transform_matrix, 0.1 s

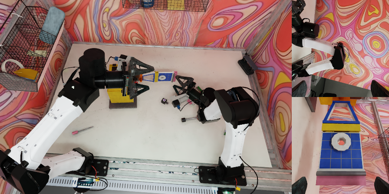R 421 -99 99, 64 77 2, -3 0 100, 91. L 252 40 362, 22 -96 -18, 19 -14 97, 91. Camera -87 24 853, 48 3 -88, 6 -100 0
right matrix: -0.769 -0.032 0.638 0.421 0.639 -0.004 0.770 -0.099 -0.021 0.999 0.024 0.099; gripper: 0.091
left matrix: 0.958 0.191 0.215 0.252 0.244 -0.143 -0.959 0.040 -0.152 0.971 -0.183 0.362; gripper: 0.091

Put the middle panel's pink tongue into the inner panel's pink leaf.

right matrix: -0.764 -0.022 0.645 0.422 0.645 0.002 0.764 -0.103 -0.019 1.000 0.013 0.097
left matrix: 0.958 0.192 0.215 0.252 0.244 -0.143 -0.959 0.040 -0.153 0.971 -0.184 0.361
